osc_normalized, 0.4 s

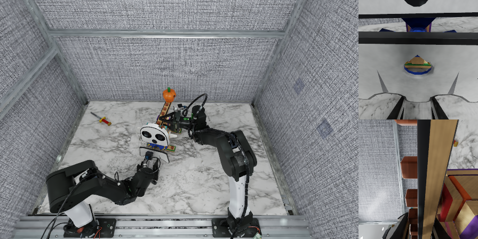R 419 18 206, 15 99 -1, -1 -1 -100, 26. L 280 60 59, 91 -22 -36, -24 -97 -2, 33. Camera -128 -60 869, 64 -1 -77, 0 -100 1

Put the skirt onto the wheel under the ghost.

[0.000, 0.000, 0.000, 0.000, 0.000, 0.000, 1.00, 0.063, -0.015, -0.016, 0.000, 0.024, -0.014, 1.00]
